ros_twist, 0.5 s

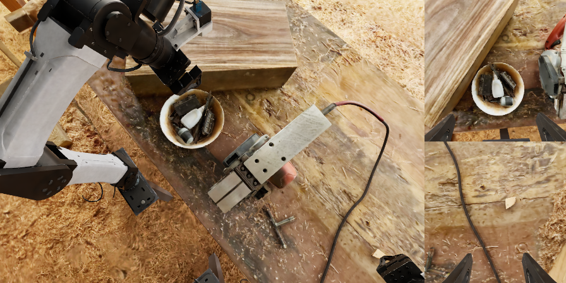R 385 -371 170, 37 -2 -93, -6 -100 0, 57. L 280 270 310, 46 -1 -89, -3 -100 0, 95. Camera 130 -3 748, 20 22 -95, 78 -63 2

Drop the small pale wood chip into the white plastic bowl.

right_twist: {linear: {x: 0.067, y: -0.055, z: -0.105}, angular: {x: -0.01, y: 0.05, z: -0.03}}
right_gripper: {position: 0.057}
left_twist: {linear: {x: 0.000, y: 0.000, z: 0.000}, angular: {x: 0.00, y: 0.00, z: 0.00}}
left_gripper: {position: 0.095}
